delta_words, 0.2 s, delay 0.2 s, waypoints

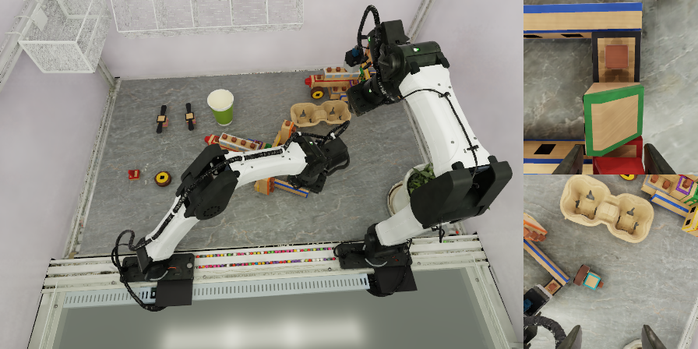R 242 579 512, -7 91 40, 91 -11 41, 45. L 120 798 394, 8 97 24, 93 2 -37, 45. Camera 844, -2 88 47, 100 2 0

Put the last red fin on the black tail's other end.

R right 0 tipaway 0 open 1 L left 24 up 83 away 6 tipaway 0 open 1
